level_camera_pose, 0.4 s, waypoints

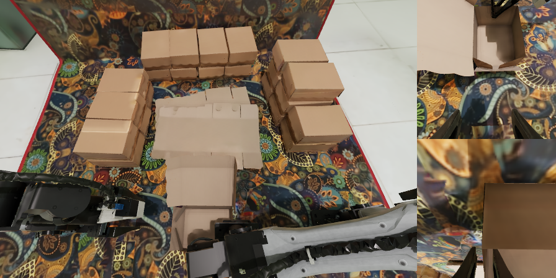R 63 563 16, 2 96 27, -100 2 1, 20. L -177 486 44, 66 75 0, -1 1 -100, 59. Camera 617, -1 89 45, 100 1 0
R516641254502596527400502501020 L456621261566575500499501400059

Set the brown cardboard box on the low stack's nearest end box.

R516642246500600500400500500022 L456621261566575500499501400060
